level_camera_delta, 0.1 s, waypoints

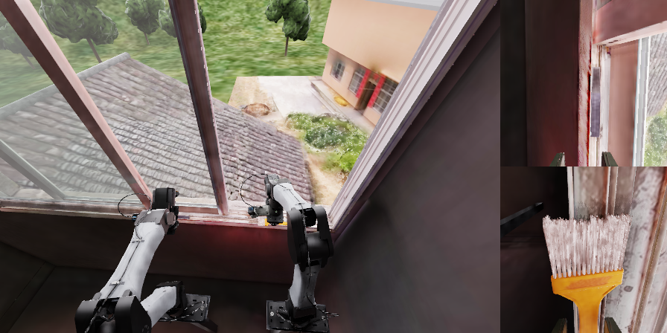R 105 778 420, 1 100 -2, 7 2 100, 26. L -328 693 380, -32 84 45, 4 -46 89, 26. Camera 841, 0 71 70, 100 0 0

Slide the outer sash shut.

R499474503499501500501 L500500499499500500501
